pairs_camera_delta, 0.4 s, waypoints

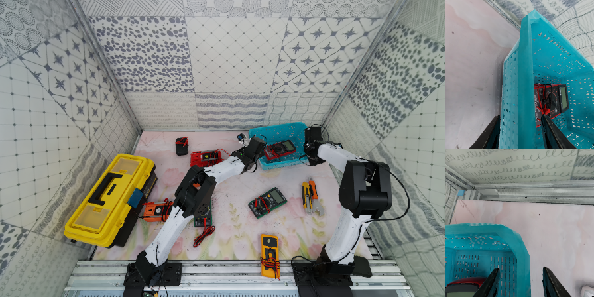R 474 41 885, 53 18 83, 19 93 -32, 47. L 173 11 907, 34 -22 92, 74 -54 -40, 46. Camera 802, 1 -63 -78

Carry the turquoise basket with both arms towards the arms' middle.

R: position x=-1 y=+0 z=+1 rotation rx=+0.2 ry=-0.1 rz=-0.4 grip=-1 | L: position x=+1 y=+1 z=-1 rotation rx=-0.3 ry=-0.4 rz=+0.2 grip=-1
